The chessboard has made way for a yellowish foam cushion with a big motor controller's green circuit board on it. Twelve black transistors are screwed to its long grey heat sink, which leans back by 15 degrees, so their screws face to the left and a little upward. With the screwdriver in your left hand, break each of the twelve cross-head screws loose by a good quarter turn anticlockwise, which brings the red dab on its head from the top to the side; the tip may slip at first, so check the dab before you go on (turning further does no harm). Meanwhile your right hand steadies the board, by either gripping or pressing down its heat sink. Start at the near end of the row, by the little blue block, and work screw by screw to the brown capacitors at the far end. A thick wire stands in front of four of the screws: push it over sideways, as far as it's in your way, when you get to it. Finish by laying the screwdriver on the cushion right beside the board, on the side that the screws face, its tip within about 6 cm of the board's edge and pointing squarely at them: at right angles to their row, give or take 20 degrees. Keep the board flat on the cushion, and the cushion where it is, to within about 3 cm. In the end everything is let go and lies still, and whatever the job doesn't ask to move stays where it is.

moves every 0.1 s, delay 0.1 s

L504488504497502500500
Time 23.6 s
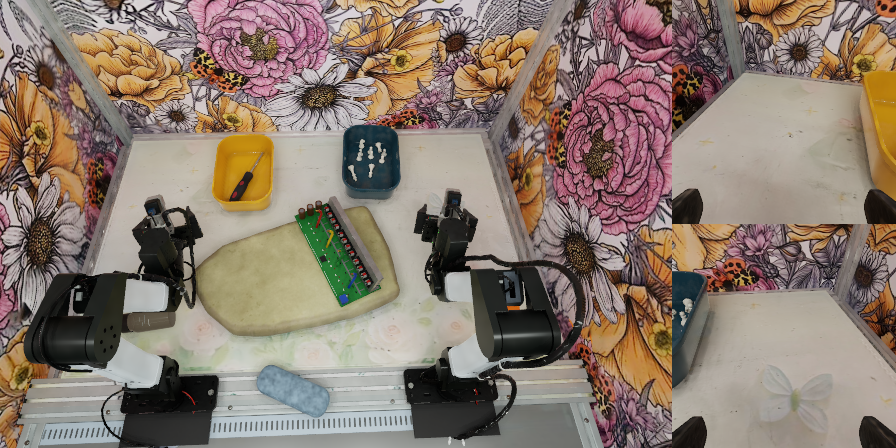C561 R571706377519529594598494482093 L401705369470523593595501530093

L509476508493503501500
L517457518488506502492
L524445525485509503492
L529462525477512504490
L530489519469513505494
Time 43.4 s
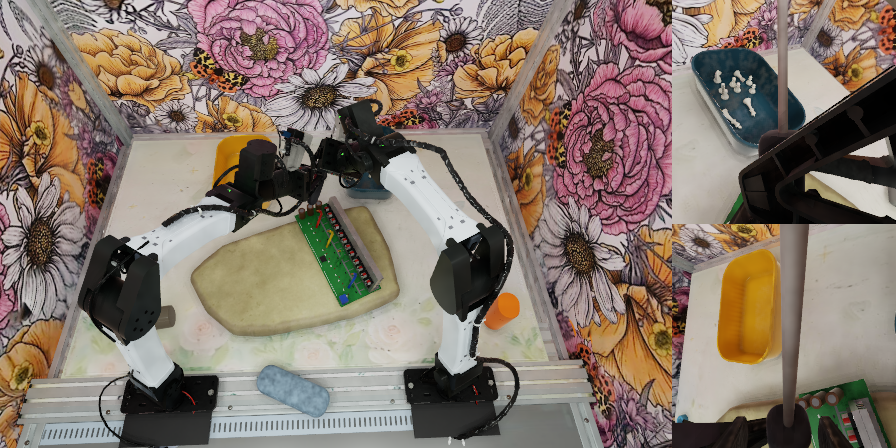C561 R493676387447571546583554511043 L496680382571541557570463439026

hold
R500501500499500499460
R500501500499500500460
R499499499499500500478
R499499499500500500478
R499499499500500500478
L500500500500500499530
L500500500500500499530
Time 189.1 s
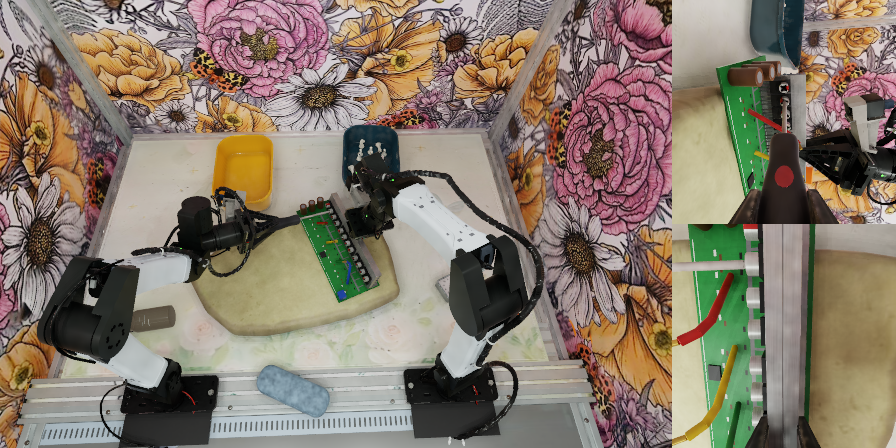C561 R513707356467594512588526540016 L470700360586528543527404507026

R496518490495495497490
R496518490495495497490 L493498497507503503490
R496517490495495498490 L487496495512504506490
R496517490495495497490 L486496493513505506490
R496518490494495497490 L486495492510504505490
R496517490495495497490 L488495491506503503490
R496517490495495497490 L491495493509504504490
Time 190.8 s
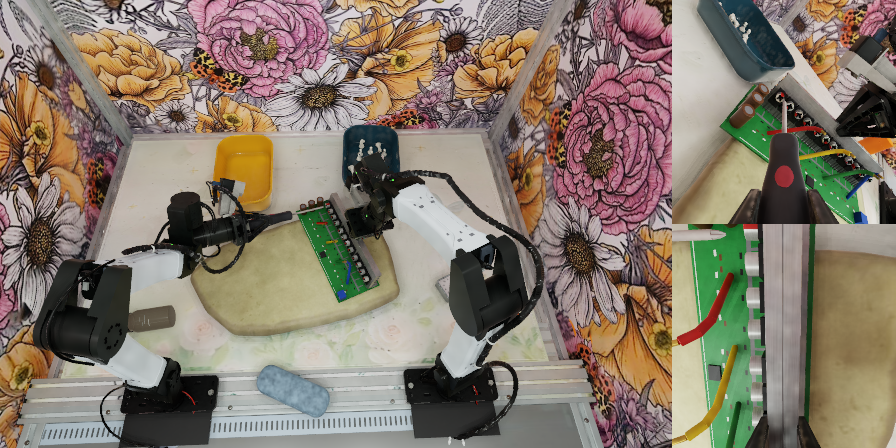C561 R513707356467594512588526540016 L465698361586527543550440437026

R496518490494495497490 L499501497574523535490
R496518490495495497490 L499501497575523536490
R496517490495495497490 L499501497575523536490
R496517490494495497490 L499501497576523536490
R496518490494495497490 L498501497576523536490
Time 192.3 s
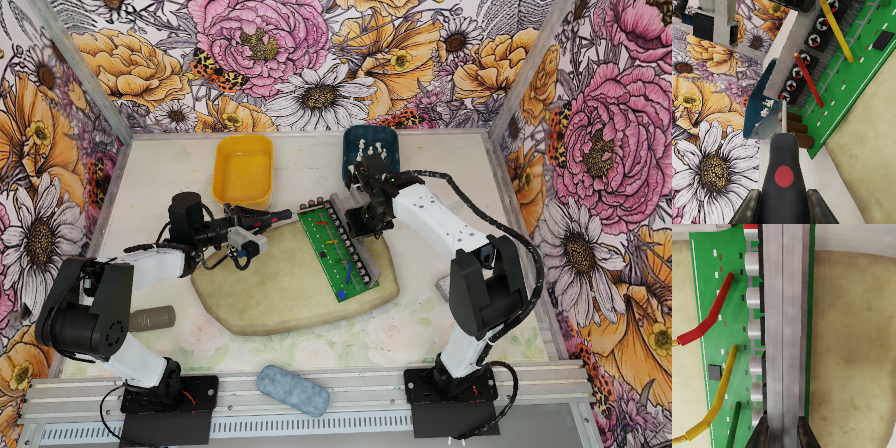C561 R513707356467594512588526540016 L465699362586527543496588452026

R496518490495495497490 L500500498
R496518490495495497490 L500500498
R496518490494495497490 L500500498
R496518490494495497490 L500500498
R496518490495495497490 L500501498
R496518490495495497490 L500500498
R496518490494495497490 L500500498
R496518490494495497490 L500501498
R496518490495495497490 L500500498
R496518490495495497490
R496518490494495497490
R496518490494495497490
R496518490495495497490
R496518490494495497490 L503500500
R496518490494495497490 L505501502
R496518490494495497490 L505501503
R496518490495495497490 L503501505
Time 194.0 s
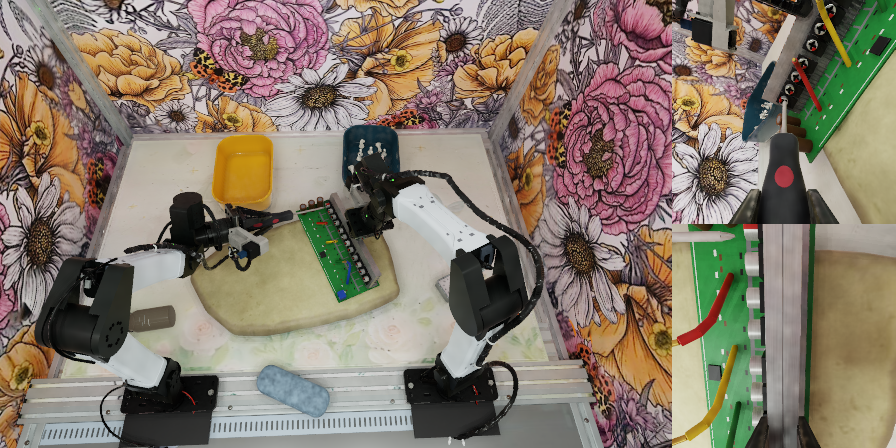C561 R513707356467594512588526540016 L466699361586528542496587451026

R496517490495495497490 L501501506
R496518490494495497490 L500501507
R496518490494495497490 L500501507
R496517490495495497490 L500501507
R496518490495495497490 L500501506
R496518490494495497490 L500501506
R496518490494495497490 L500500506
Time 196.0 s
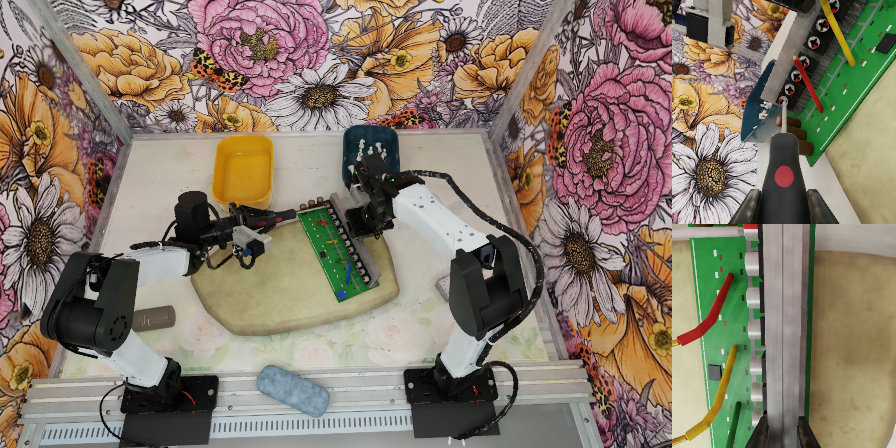C561 R513707356467594512588526540016 L467700363586528543496587451026

R496518490495495497490 L505500505486496494490
R496518490495495497490 L505500505466490485490
R496518490495495497490 L504500504450485477490
R496518489495494497490 L504500504437481472490
R496518490495494497490 L504501503430479469490
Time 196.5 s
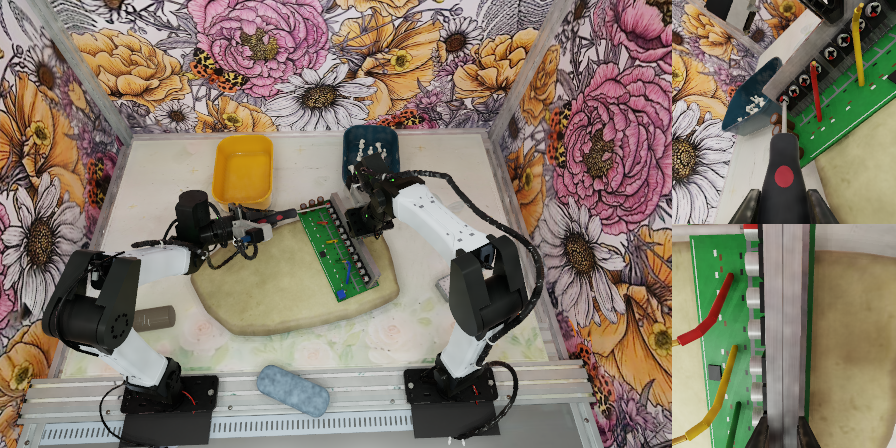C561 R513707356467594512588526539016 L468700364586527543515567427026

R496518489495494497490 L502501502427479467490
R496518489495494497490 L501501501425478466490
R496518489495494497490 L501501501424478466490
R496518489495494497490 L502501501424478465490
R496518489495494497490 L502501501423478465490
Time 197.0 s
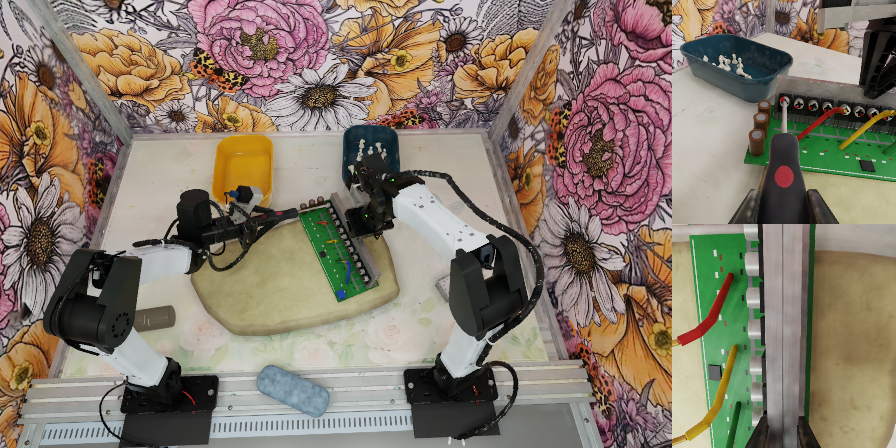C561 R513707356467594512588526539016 L468700364586527543549479415026

R496518490495494497490 L502501500423478465490
R496518489495494497490 L502501500424479465490
R496518489495494497490 L502501500424479465490
R496518489495494497490 L500501500445485475490
R496518489495494497490 L498501499466491484490
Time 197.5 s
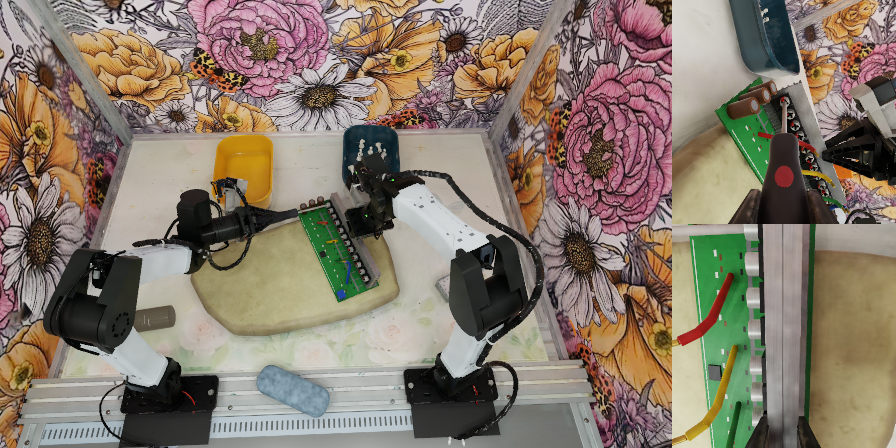C561 R513707356467594512588526539016 L468700364586527544538409483026

R496517489495494497490 L498500499483496492490
R496518489495494497490 L499500499492499496490
R496518489495494497490 L499500498496501498490
R496518489495494497490
R496518489495494497490
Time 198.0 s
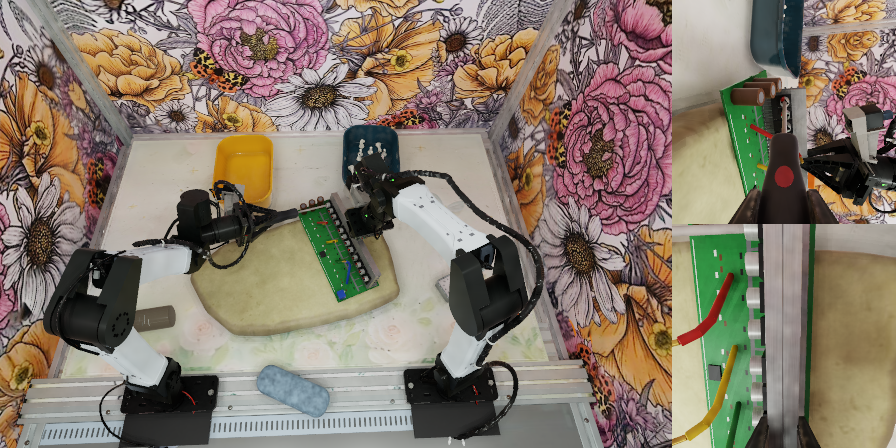C561 R513707356467594512588526539016 L468700364586528544528404505026

R496518489495494497490
R496518489495494497490
R496518489495494497490
R496518489495494497490 L500500498
R496518489495494497490 L500500498
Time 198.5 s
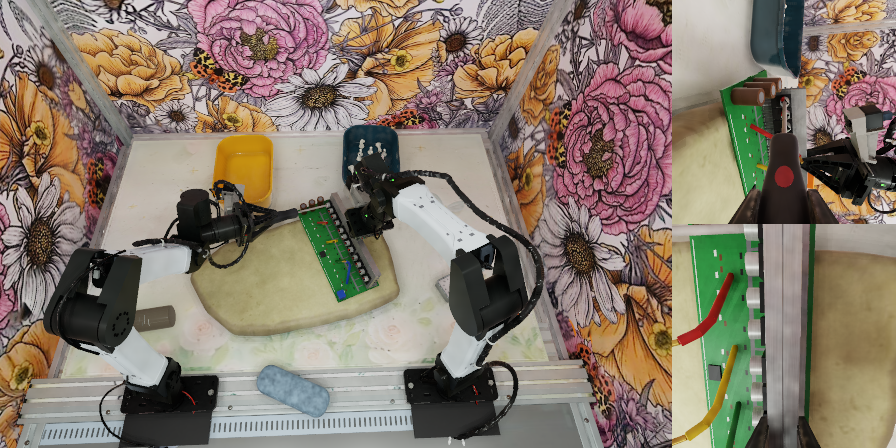C561 R513707356467594512588526539016 L468700364586528543528404506026

R496518489495494497490 L501500498
R496518489494494497490 L501500498
R496518489494495497490 L501500498
R496518489495495497490 L501500498
R496518489495495497490 L501500498
R496518489494495497490 L501500498
R496518489494495497490 L501500498
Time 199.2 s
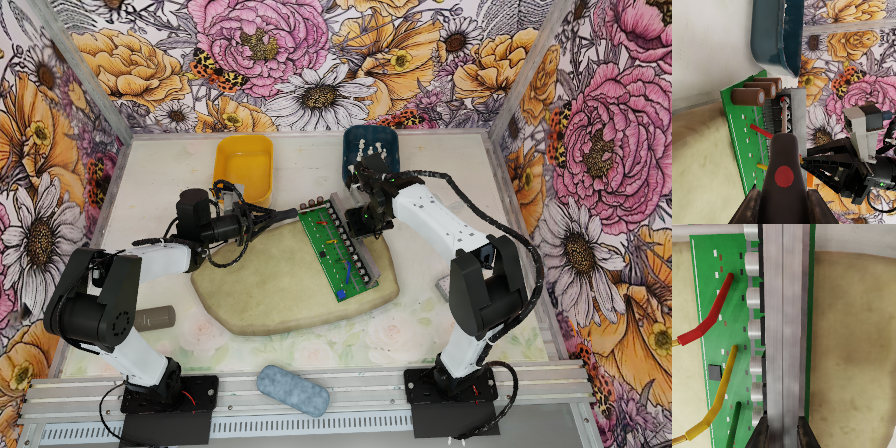C561 R513707356467594512588526540016 L468700364586528543528404505026

R497518489494495497490 L501500498
R496518489494495497490 L501500498
R496518489494495497490 L501500498
R497518489494495497490 L501500498
R497518489494495497490 L501500498
R496518489494495497490 L501500498
R496518490494495497490 L501500498
R497518489494495497490 L501500498
R496518489494495497508 L495499496503501501508
R496518489494495497500 L490497494505502502500
R498513490494495497500 L480494489511504505500
R500509490494495497500 L471491487516503507500
R501505491494496497500 L468488488521503510500
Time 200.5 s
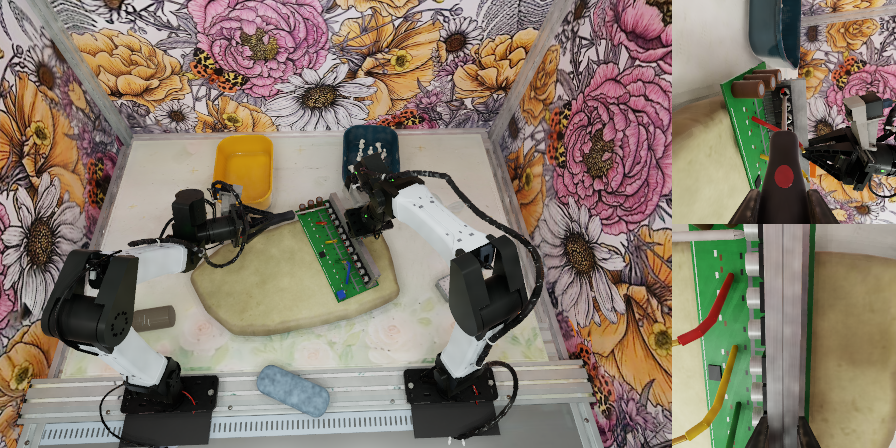C561 R513707356467594512588526540016 L465700362588527539529404500027

R502501491494495497500 L469488491525502512500
R502501491495495497514 L471491492526503513500
R501502491495496498500 L471495491526503514500
R501501492496497498518 L474499490526503514500
R500500495497497499510 L476501489526503515500
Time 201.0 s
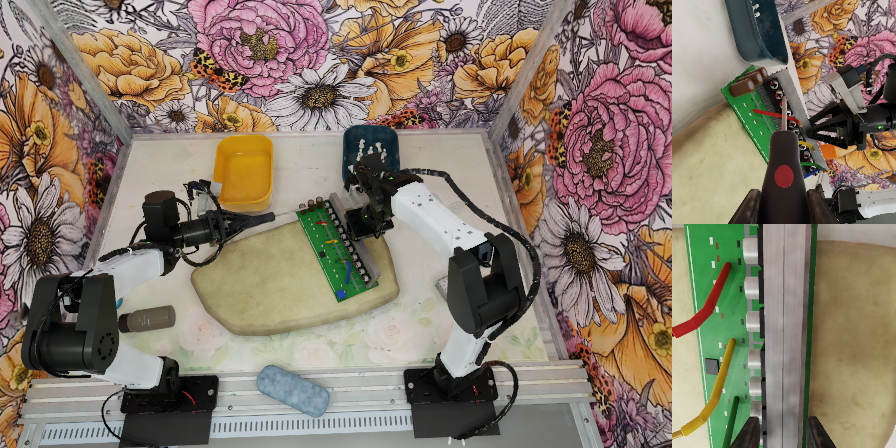C561 R513707355468594509587526541031 L454694357589524539537412471027

R499499496498497499505 L482505487526503515500
R499499497498498499500 L486508487525503515500
R500491498 L491512486525504515500
R502483500 L494514486525504515500
R508472501501499501507 L495515486526503515500
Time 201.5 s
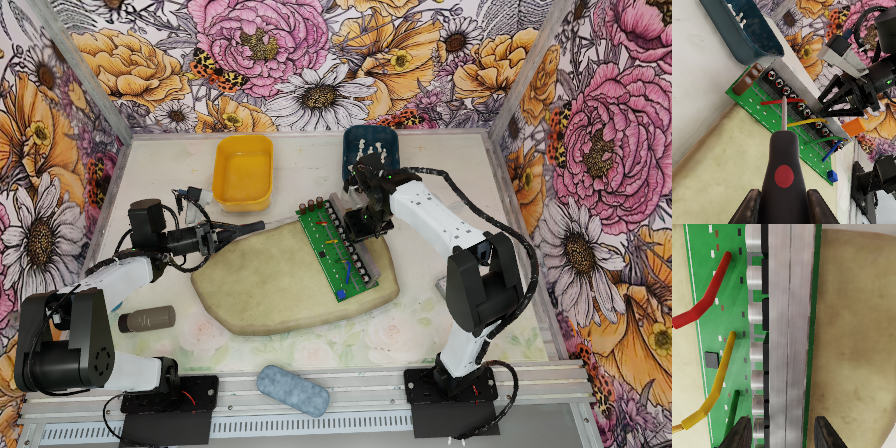C561 R513707354470595506587525542039 L450695351589524538543430444027

R514466501501500501507 L495515487526503515500
R525466498504501503509 L495513489527502515500
R535466496508503505505 L495512491527502515500
R530472493508502505500 L495509495522500512500
R531477491510502506506 L495509497522500512500
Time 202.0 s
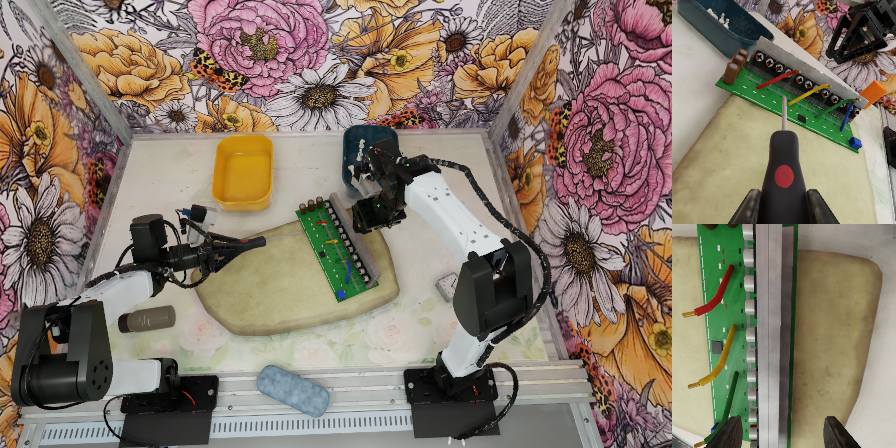C561 R520696356468594511587525542050 L451699343590526536544453424027

R533483493512502507506 L495509497522500512500
R529489493511501506500 L495509497520500511500
R518489500510501505500 L496510495521500512500
R503490504508499504500 L496511494524501513500
R497495503505498503500 L496518493524501513500
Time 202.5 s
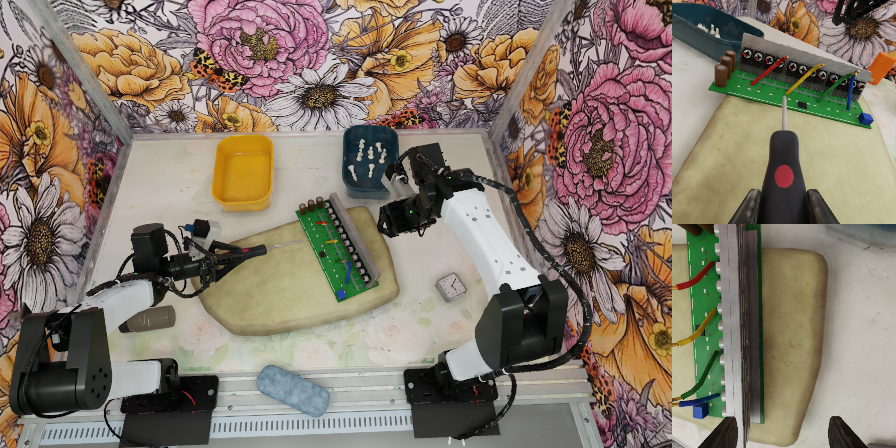C561 R532691354464591522588525541055 L451702339590526536542475413027

R498497501503499503500 L496521496522501513500
R499497500503499503500 L496519500517499511500
R499497500503500502500 L495519505512498508500
R499497500503500502500 L495520507507496507500
R499495501 L495521507504495506500
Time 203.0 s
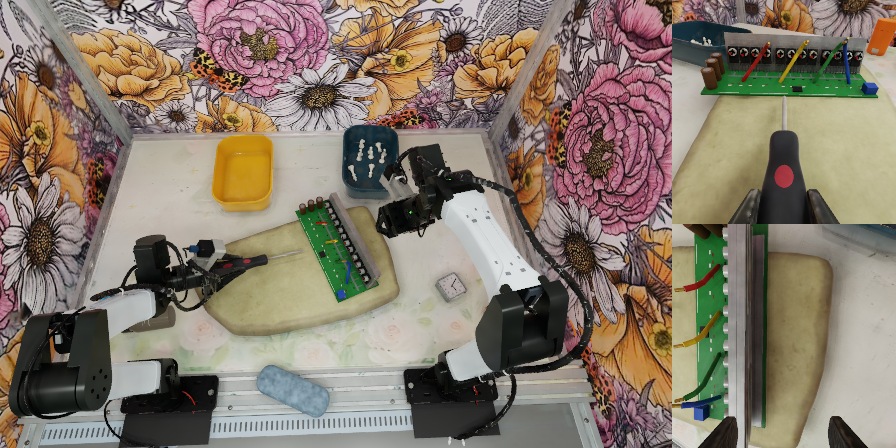C561 R531692354462590522587526543055 L451707335590526536538495408027

R500496501 L495515506504495505500
L495514507503495505500
L495514508503495505500
L495517507501495504500
L495518506501495504500
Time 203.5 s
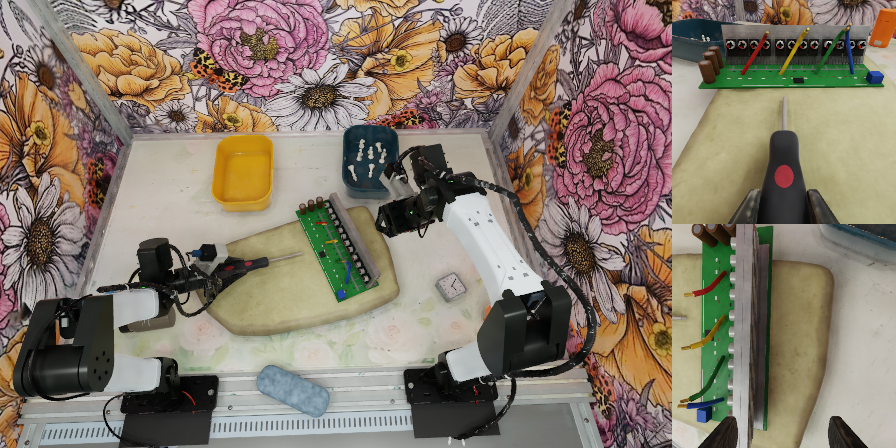C561 R531690354461589525586526544055 L451711336590526536538498407027

L495515505501494504500
L494513505500494505500
L494512505499494505500
L494512505498494505500
L494512505498493505500
